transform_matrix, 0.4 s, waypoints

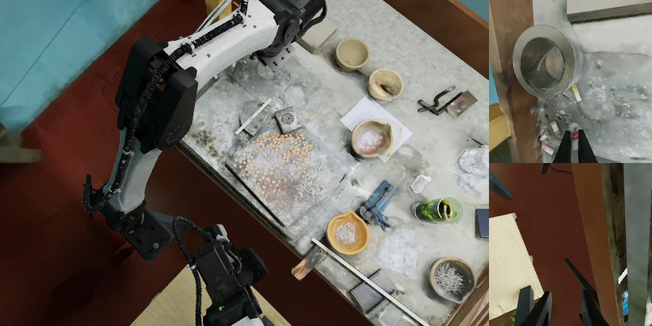R 121 -23 -7, 37 11 -92, 92 -19 34, 30. L 491 273 75, 22 31 -93, 3 -95 -31, 7. Camera 145 21 740, 17 14 -97, 69 -72 2
right matrix: 0.143 0.919 0.367 0.121 0.975 -0.194 0.108 -0.023 0.170 0.342 -0.924 -0.007; gripper: 0.030
left matrix: 0.974 0.028 0.225 0.491 -0.043 -0.951 0.305 0.273 0.222 -0.307 -0.925 0.075; gripper: 0.007

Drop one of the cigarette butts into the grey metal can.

right matrix: 0.142 0.919 0.368 0.121 0.975 -0.194 0.109 -0.023 0.171 0.343 -0.923 -0.008; gripper: 0.031
left matrix: 0.938 0.103 0.332 0.537 -0.094 -0.844 0.528 0.300 0.335 -0.526 -0.782 0.095; gripper: 0.002
